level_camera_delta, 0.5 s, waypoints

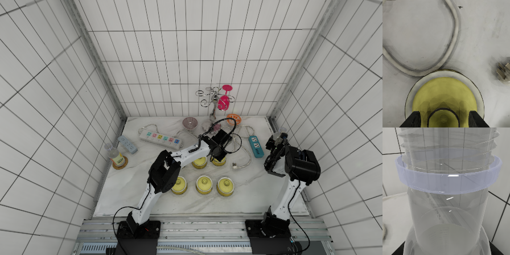R 530 793 566, 43 10 90, 90 0 -43, 62. L 159 806 465, 35 88 32, 66 0 -75, 47. Camera 896, -1 77 64, 100 1 0

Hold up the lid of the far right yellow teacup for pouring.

R500453499500500500497 L500500499500499500499
